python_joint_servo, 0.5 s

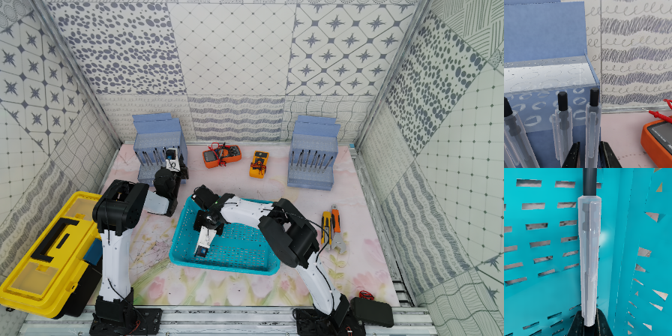R joints 52 126 90 -31 -12 -119, 288 113 20, 6 44 -90, 11 89 44, 9. L joints -10 132 63 69 -10 4, 576 235 102, 100 1 -2, 1 -100 -5, 18. Camera -115 -67 888, 63 0 -78, 0 -100 1
right.servo_j([0.904, 2.196, 1.579, -0.540, -0.217, -2.083])
right.gripper.move(0.009)
left.servo_j([-0.175, 2.297, 1.096, 1.211, -0.177, 0.070])
left.gripper.move(0.018)

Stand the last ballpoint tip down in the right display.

right.servo_j([0.900, 2.189, 1.577, -0.565, -0.200, -2.084])
right.gripper.move(0.000)
left.servo_j([-0.174, 2.297, 1.096, 1.211, -0.180, 0.070])
left.gripper.move(0.017)
